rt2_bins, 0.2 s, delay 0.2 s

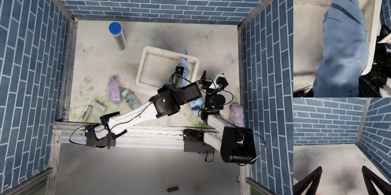R 360 -334 147, 98 -15 -9, -15 -99 5, 92. L 236 -97 269, 37 -22 -90, -21 -97 15, 49. Camera 124 24 926, 11 1 -99, 5 -100 -1

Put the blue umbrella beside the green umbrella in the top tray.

0 128 128 128 128 128 128 0 127 127 129 127 127 128 67
